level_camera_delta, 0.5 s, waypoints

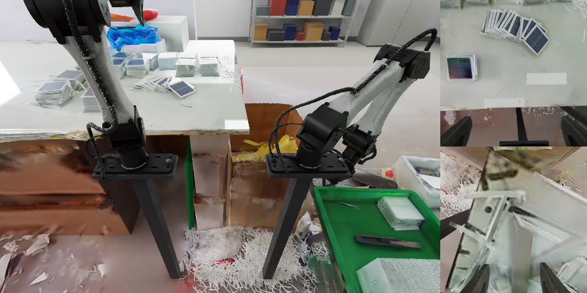R 446 672 573, -7 99 12, 89 1 45, 54. L -269 115 688, 2 89 45, 100 -2 -1, 94. Camera 1205, 0 64 77, 100 0 0

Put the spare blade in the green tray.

R503504503500498499497 L500500500
